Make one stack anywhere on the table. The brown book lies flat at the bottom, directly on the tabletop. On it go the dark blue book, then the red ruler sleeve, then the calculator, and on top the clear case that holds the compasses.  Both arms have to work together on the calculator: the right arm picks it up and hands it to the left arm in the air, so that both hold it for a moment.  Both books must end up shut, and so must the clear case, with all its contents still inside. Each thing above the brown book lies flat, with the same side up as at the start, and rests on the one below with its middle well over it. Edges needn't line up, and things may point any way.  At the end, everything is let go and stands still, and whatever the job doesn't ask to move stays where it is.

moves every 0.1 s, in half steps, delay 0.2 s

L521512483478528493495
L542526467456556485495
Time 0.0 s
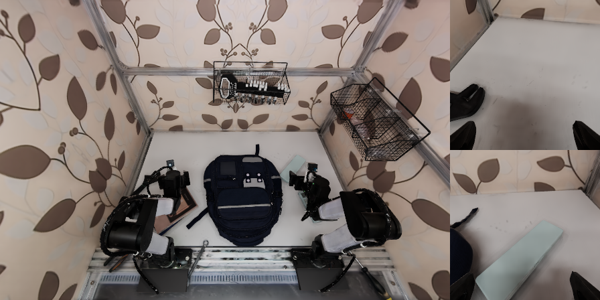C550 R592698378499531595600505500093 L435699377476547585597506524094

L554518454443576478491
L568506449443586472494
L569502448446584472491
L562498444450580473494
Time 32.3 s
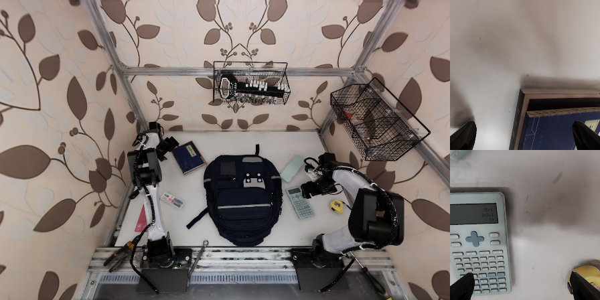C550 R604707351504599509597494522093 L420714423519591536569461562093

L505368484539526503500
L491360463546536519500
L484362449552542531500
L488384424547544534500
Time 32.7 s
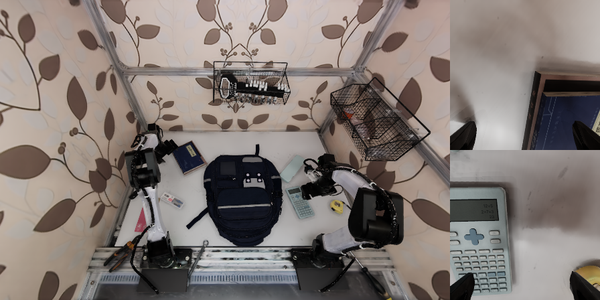C550 R604708350504600508597495523093 L420714417518593532573466560093

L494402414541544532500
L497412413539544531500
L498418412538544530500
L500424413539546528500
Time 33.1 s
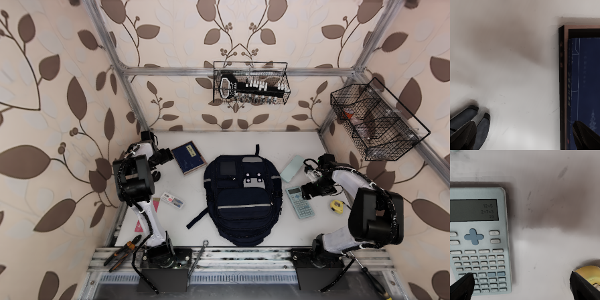C550 R604708350504600508597495523093 L415706396503593536589480542093

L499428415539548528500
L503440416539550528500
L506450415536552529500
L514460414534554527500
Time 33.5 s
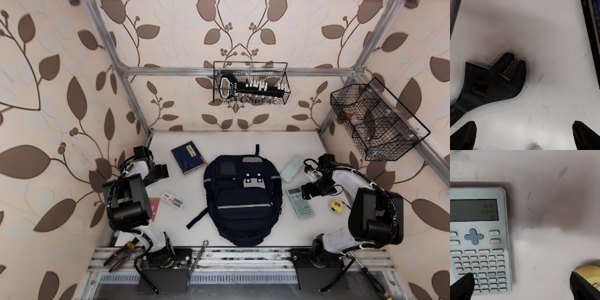C550 R604708350504600508597495523093 L412704373493592539597496525093

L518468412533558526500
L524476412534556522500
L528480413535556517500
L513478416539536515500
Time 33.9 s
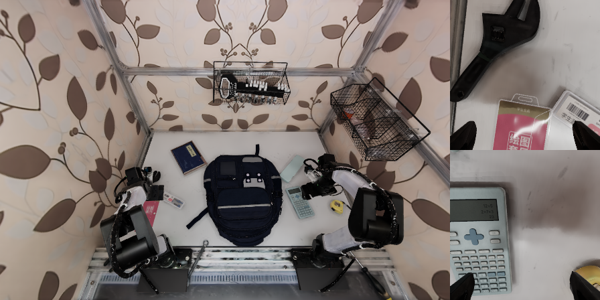C550 R604708350504600508597495523093 L409706350485589542599513508093

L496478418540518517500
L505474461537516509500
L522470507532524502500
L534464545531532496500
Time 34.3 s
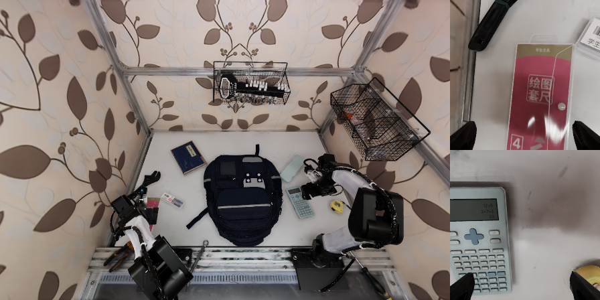C550 R604708350504600508597495523093 L405708331476585547597524505093

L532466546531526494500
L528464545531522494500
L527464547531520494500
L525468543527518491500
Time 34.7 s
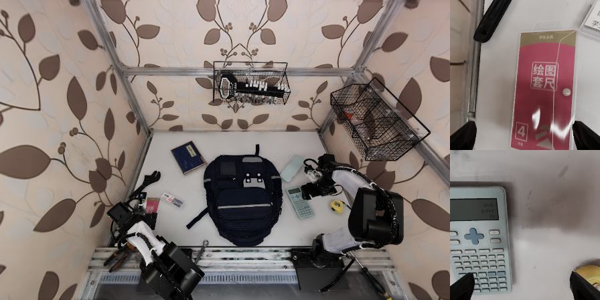C550 R604708350504600508597495523093 L405708326474583549596528503093

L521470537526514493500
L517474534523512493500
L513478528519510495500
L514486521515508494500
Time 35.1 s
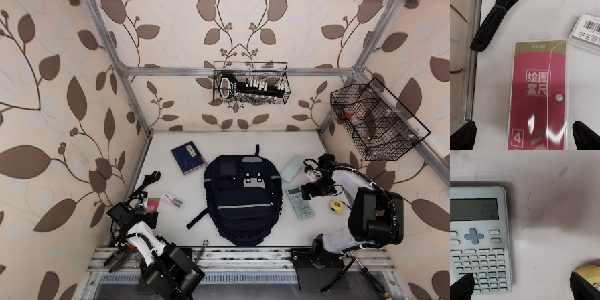C550 R604708350504600508597495523093 L406706328477581554596527501093

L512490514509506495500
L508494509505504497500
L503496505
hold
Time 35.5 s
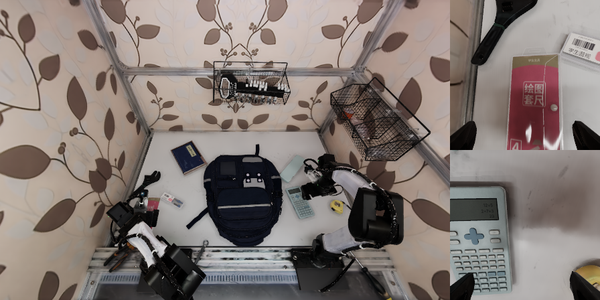C550 R604708350504600508597495523093 L408704331480578560597525499093

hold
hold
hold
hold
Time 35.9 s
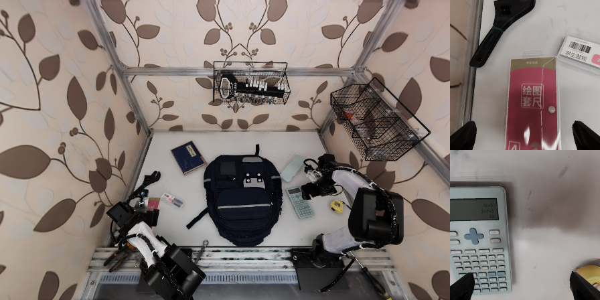C550 R604708350504600508597495523093 L408704331481577561597525499093

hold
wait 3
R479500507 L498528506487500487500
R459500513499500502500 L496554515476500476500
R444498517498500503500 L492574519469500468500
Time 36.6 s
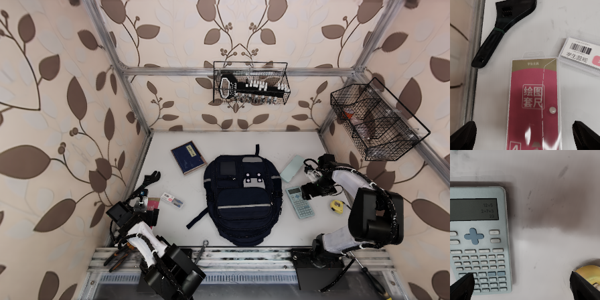C550 R604708350504600508597495523093 L408704332481577561597525499093

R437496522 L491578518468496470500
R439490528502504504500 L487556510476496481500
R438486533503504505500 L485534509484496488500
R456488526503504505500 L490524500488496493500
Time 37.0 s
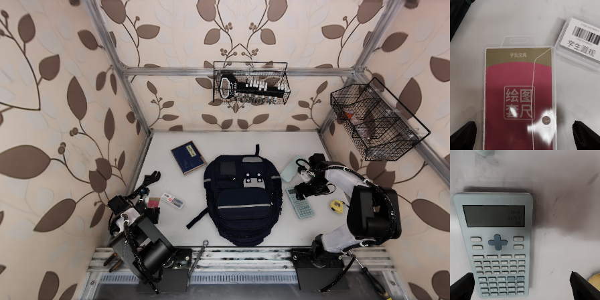C550 R597709350503600505597496525093 L409715334498588548600505495093

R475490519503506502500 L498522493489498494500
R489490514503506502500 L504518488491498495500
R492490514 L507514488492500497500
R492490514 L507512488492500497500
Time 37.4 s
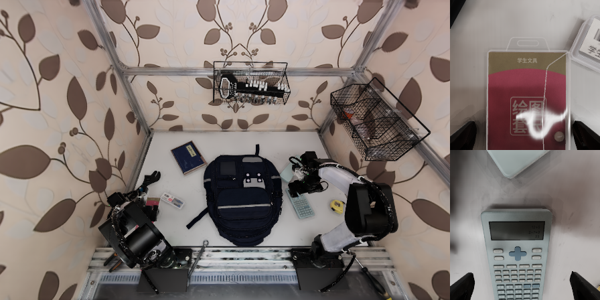C550 R590709353502600505597497524093 L407718336502590543600500496093

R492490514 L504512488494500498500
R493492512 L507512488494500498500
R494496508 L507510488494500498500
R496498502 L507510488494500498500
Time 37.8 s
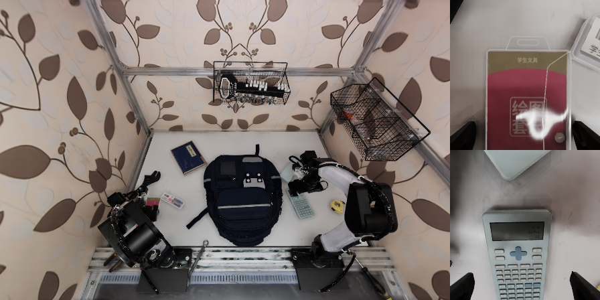C550 R590708354502600506597497523093 L407719336502590543600500496093

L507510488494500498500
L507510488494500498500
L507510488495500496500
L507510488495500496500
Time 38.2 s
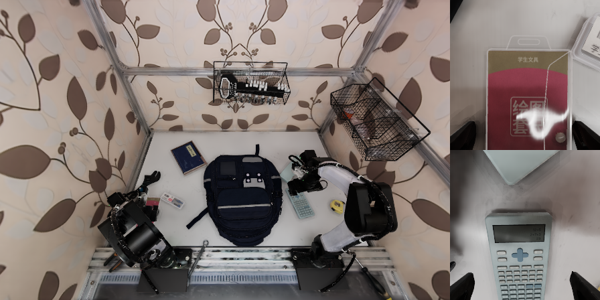C550 R589708354501600506597497523093 L406719336502590543600500496093

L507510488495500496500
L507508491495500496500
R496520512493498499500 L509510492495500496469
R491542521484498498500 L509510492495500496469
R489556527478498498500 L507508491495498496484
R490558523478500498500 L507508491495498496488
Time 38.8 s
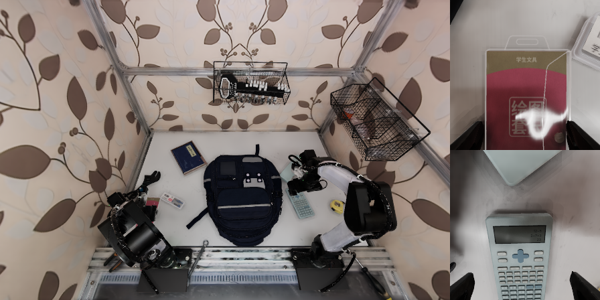C550 R589709355501600504597498523093 L406719336502590543600500496077

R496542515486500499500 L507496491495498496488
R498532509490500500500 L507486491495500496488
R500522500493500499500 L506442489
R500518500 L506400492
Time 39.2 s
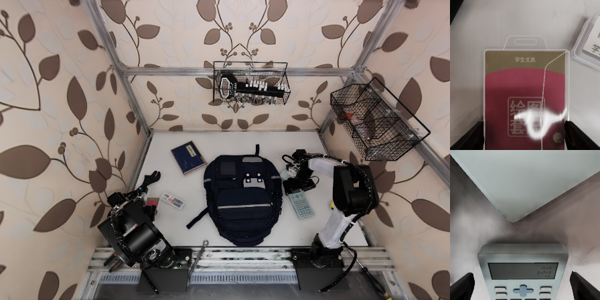C550 R587718359502600493597500524093 L406719336502590543600500496076

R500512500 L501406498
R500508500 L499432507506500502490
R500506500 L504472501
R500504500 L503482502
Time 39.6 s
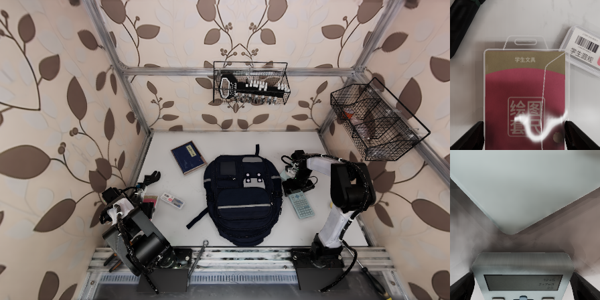C550 R587720359502600491597500524093 L407709335503592539600498496076

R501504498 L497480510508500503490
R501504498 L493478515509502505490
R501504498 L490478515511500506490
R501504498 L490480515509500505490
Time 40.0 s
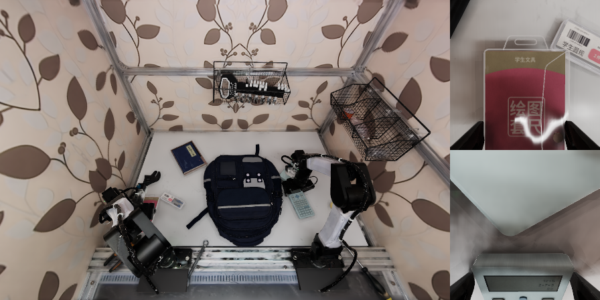C550 R587720359502600491597500524093 L409709333506593537600496496076

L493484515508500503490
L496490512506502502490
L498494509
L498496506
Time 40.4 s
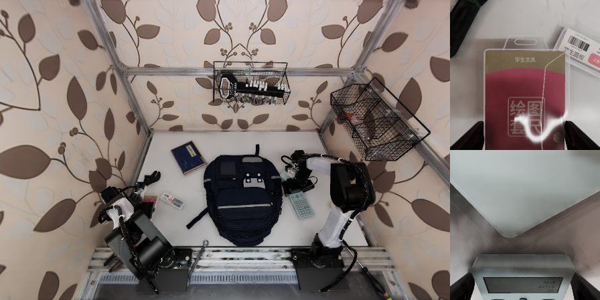C550 R587720359502600491597500524093 L407707334503592539600498496076

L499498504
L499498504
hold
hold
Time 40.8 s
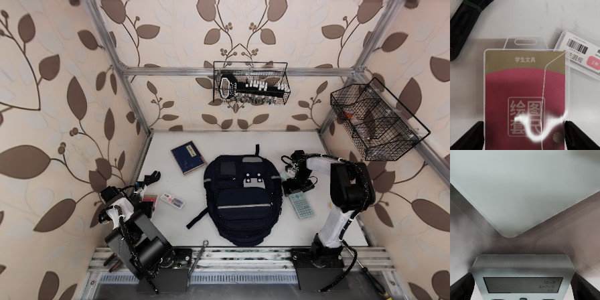C550 R587720359502600491597500524093 L407707335504591540600498496076

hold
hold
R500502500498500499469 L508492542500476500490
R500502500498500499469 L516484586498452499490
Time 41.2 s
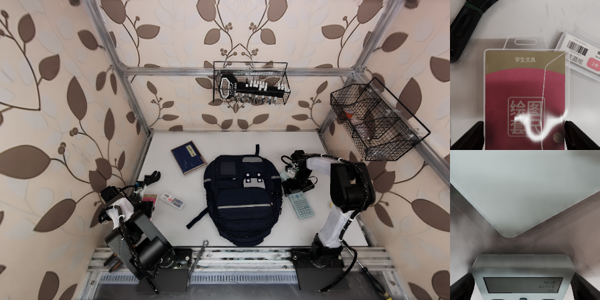C550 R587720359502600491597500524093 L407706335503591541600498496076

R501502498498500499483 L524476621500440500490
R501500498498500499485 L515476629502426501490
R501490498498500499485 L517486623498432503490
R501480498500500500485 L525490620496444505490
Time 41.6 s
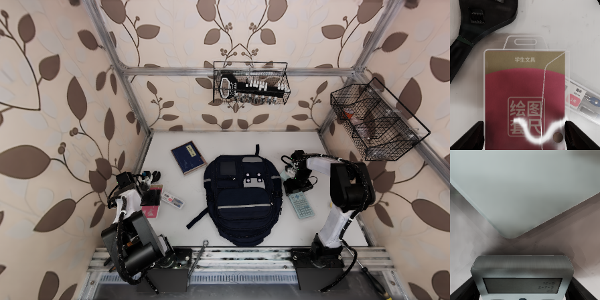C550 R587720359502600491597500524078 L413704346502591542600497502076

R501436498 L535494620496462505490
R500392500 L541498619495474506490
R500354500 L542504618495476506490
R501332493 L542512615494476508490
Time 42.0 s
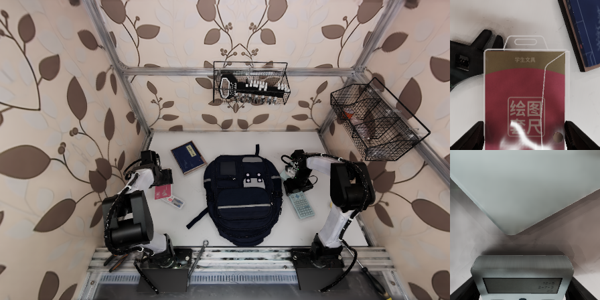C550 R587718359502599490597501524078 L423700371495592540598496521076

R502376478 L540520608491474508490
R502426466493500499490 L538526604488474508490
R503468461488500498490 L538526609490476510490
R502478471493500499490 L539526615493476509490
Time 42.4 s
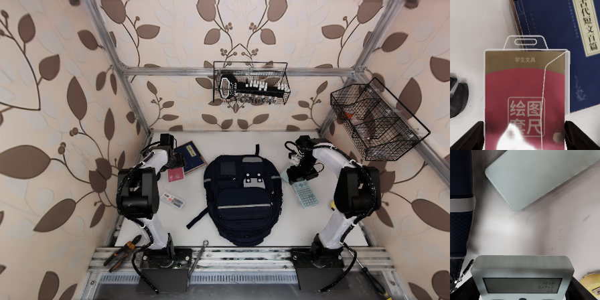C550 R587699363502600494597500524078 L434700393494591540596495526076

R501478483 L532536602498482509490
R500478487 L521548586501484508490
R501480493 L503562541498490509490
R500482497 L492568517497492510490
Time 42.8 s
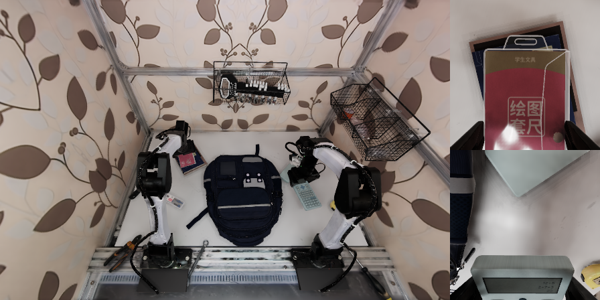C550 R587698360502599489597501524078 L443702414492591541595494531076

R500486500 L487558494494494511490
R499492502 L486552486491494511490
R499496504 L485546483490494513490
L484544485491494511490
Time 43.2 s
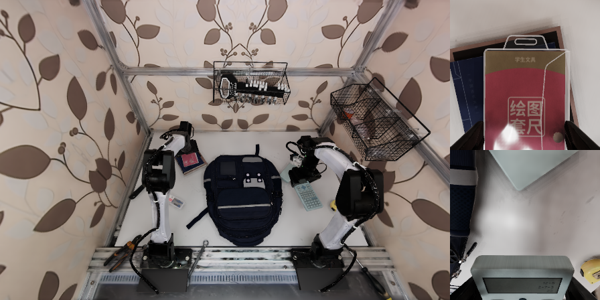C550 R587696359502599490597501524078 L445707418492591541595494532076

L486540486491494511490
L486538486491496511490
L487536487491496511490
L487536487491496511490
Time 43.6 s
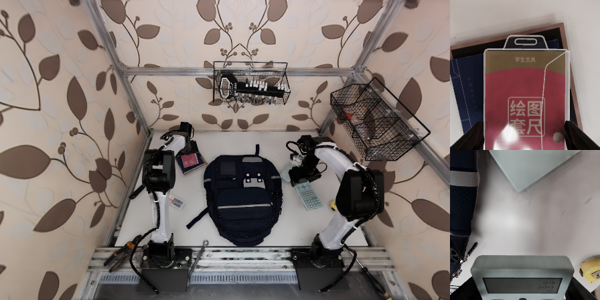C550 R587695359502600490597500524078 L445708418491591541595495532076

L489532488493496509490
L492522491495496506490
L495506496
L495502496
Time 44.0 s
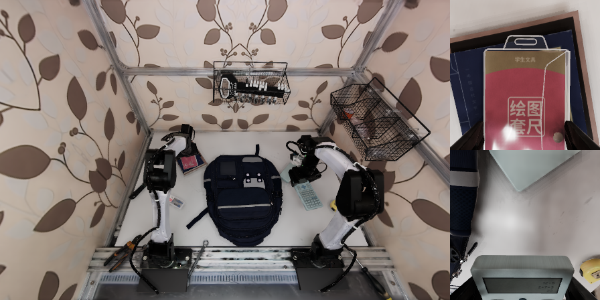C550 R587695359502600490597500524078 L444712417488592538594499533076

L497502498
hold
hold
R460502502500518500490 L500502497498500499519
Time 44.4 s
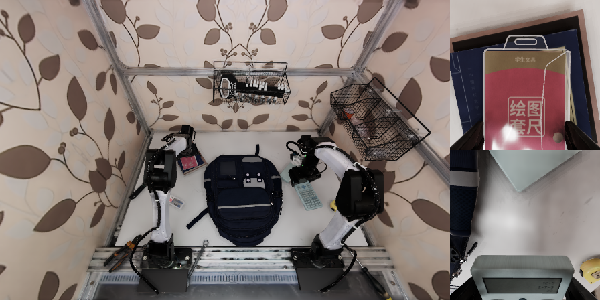C550 R587695359502600490597500524078 L443712417486592538594500534076

R419500505500536500490 L500502497498500499519
R387500507500550500490 L500498497498500499514
R378506506496562502490 L500496497
R382512501493570502490 L501482498503500500500
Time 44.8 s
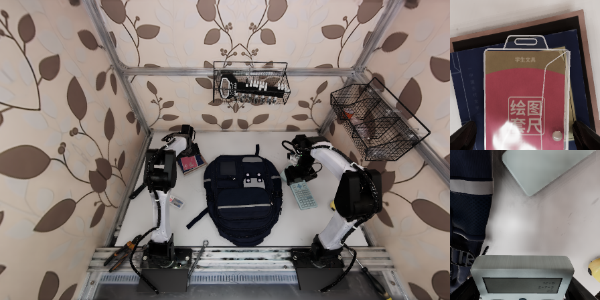C550 R580694360502600493598499518078 L443712417486592538594500534093

R386514499492574501490 L501468498506500499500
R384510498492574501490 L507438498517502498500
R383510499492574501490 L514404498525506497500
R383510499492574501490 L535386475534518496500
